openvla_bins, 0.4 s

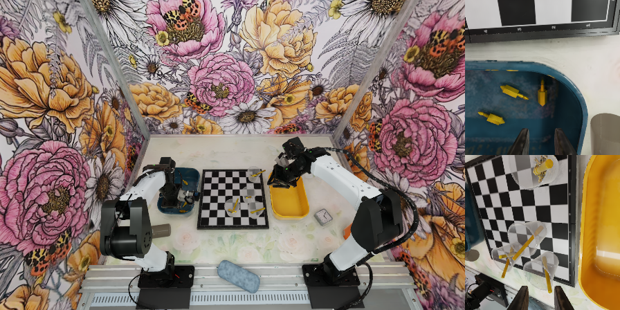R 165 120 832, -48 48 73, 87 37 33, 24. L -231 213 860, 12 63 77, -5 77 -63, 24. Camera 879, 1 -64 -77

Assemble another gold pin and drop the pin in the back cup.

128 161 112 124 128 140 70 128 128 128 128 128 128 66
